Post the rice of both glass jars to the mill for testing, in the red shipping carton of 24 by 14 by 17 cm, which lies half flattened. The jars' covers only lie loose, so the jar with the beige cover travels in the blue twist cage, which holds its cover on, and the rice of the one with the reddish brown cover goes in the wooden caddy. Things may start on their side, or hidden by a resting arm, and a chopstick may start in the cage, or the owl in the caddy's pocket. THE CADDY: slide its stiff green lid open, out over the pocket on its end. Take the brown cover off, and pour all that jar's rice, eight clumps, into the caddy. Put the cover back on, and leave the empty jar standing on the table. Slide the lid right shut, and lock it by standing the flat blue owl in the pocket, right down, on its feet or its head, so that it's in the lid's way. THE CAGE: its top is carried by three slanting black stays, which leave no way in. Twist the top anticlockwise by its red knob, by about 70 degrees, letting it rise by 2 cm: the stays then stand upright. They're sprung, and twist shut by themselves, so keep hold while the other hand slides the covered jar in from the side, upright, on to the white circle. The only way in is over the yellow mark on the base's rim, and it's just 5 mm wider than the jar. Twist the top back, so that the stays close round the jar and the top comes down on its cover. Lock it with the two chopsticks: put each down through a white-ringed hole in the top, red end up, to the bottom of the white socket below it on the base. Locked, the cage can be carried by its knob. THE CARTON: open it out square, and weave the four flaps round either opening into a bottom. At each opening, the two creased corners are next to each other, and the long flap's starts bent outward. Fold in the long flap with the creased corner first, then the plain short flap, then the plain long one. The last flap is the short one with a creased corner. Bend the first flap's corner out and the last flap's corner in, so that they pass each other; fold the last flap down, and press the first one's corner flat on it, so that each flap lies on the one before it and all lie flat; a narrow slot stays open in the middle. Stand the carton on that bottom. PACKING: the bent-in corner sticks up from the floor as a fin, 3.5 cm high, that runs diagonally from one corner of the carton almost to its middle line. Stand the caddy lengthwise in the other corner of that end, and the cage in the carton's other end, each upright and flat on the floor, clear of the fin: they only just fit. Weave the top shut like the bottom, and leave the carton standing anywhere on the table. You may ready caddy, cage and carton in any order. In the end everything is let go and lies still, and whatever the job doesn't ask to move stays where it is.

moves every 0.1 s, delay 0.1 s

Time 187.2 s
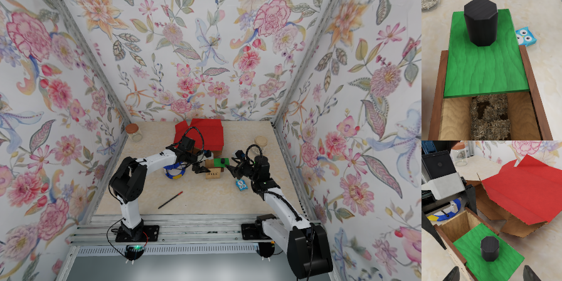C551 R524676355429532563567501575056 L500695359581559496497498400068

L498502503
L498501503
L498501503
L497502503
L498502503
L498502503
L498502503
L498501503
L498502503
L498501503
L498501503
L498501503
L498501503
L498501503
L498502503
L498501503
L498501503
L498501503
R496505503 L498501503
R492510506 L498501503
R489513510 L498501503
R491513513 L498501502
R493507515502504499500
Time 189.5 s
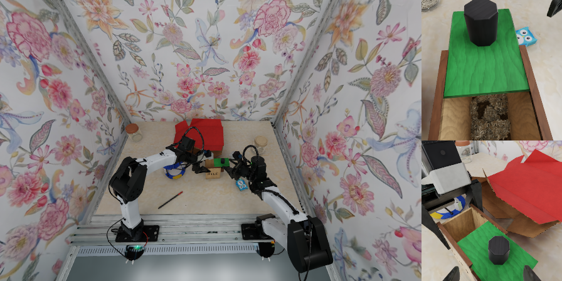C551 R520680355427534560564503577056 L500695359581559496497498400068

R494503515503504499500
R495501515503504500500
R495501516503504500500
R495501517503504500500
R494500517503504500500
